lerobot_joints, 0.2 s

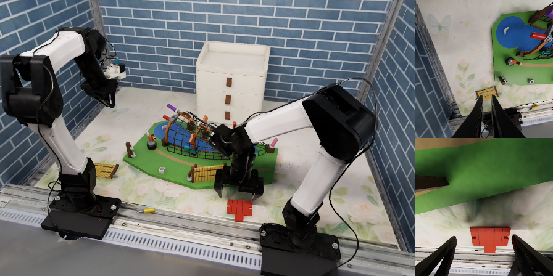R joints 57 81 39 -46 0 53, 115 -128 33, 2 4 -100, 6 -100 -3, 91. L joints 7 79 77 -74 6 22, 272 326 209, 25 -7 -97, -27 -96 1, 15. Camera -467 -153 704, 77 15 -62, 20 -98 0
{"right_j1.pos": 57.5, "right_j2.pos": 80.7, "right_j3.pos": 39.1, "right_j4.pos": -45.5, "right_j5.pos": 0.3, "right_j6.pos": 53.3, "right_grip.pos": 100, "left_j1.pos": 7.1, "left_j2.pos": 78.9, "left_j3.pos": 76.6, "left_j4.pos": -74.1, "left_j5.pos": 6.0, "left_j6.pos": 22.3, "left_grip.pos": 17}

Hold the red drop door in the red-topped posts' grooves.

{"right_j1.pos": 57.1, "right_j2.pos": 83.3, "right_j3.pos": 36.8, "right_j4.pos": -43.2, "right_j5.pos": 0.1, "right_j6.pos": 52.3, "right_grip.pos": 100, "left_j1.pos": 7.1, "left_j2.pos": 78.9, "left_j3.pos": 76.6, "left_j4.pos": -74.1, "left_j5.pos": 6.0, "left_j6.pos": 22.3, "left_grip.pos": 17}
